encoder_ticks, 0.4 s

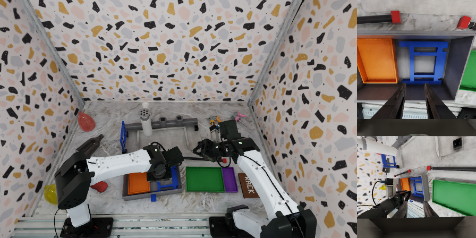R joints 12 66 57 -51 -33 29, 247 -157 201, 30 62 -72, -2 -75 -66, 34. L joints -61 105 77 -58 -9 -68, 190 12 85, 18 2 -98, 13 -99 0, 34. Camera -128 -58 873, 64 -2 -77, -1 -100 1
2184,2801,2695,1471,1669,2380,34,1355,3245,2922,1385,1944,1270,34

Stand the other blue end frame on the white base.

2184,2801,2695,1471,1669,2380,34,1353,3247,2922,1378,1942,1271,35
